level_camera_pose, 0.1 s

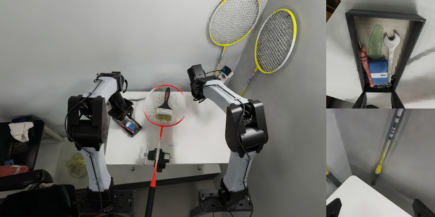R 298 702 537, 78 50 38, 52 -18 -83, 94. L -148 802 436, 20 97 -15, 62 -1 79, 34. Camera 859, 2 85 53, 100 -3 0
R575676384578550538552482417094 L463700359520597485562499579034

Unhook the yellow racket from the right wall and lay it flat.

R589671391591523533535496406095 L463700359520597485562499579035
